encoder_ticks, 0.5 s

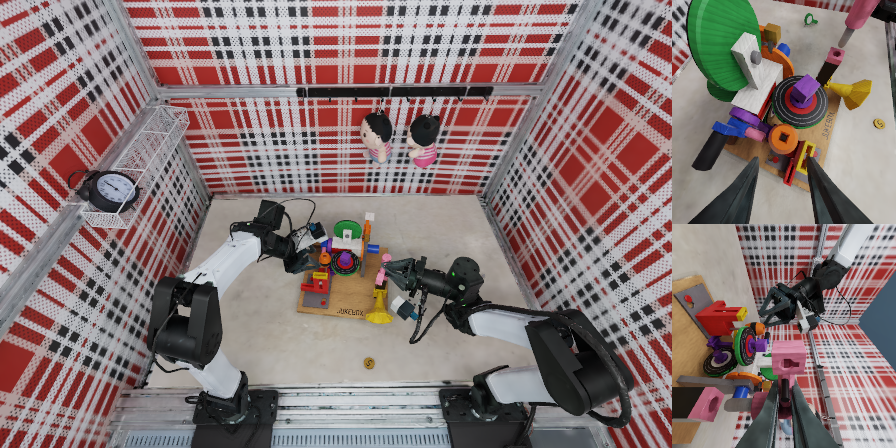R joints 18 79 22 57 -49 -90, 279 -75 219, 37 93 0, 0 0 100, 13. L joints -13 94 70 -41 39 53, 343 116 168, 18 -69 -70, -97 -26 0, 52. Camera -126 56 880, 64 0 -77, -1 -100 0
2258,2947,2297,2701,1485,1023,13,1901,3117,2849,1586,2487,2648,52

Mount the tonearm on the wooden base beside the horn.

2261,2957,2291,2716,1492,1025,0,1901,3117,2849,1586,2487,2648,52
